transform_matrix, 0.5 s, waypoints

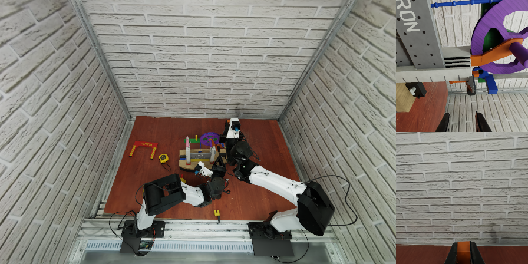R 392 -93 352, 99 5 15, 5 -100 0, 14. L 296 -63 169, 98 -17 -2, 1 -7 100, 27. Camera -107 56 915, 62 -1 -79, 1 -100 2
right matrix: -0.152 0.049 0.987 0.392 -0.009 -0.999 0.048 -0.093 0.988 -0.002 0.153 0.352; gripper: 0.014
left matrix: 0.176 0.013 0.984 0.296 0.982 -0.070 -0.174 -0.063 0.067 0.997 -0.025 0.169; gripper: 0.027

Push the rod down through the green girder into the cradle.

right matrix: -0.157 0.048 0.986 0.392 -0.014 -0.999 0.046 -0.093 0.988 -0.006 0.157 0.353; gripper: 0.011
left matrix: 0.504 -0.140 0.853 0.266 0.674 -0.553 -0.489 -0.017 0.540 0.821 -0.185 0.162; gripper: 0.028
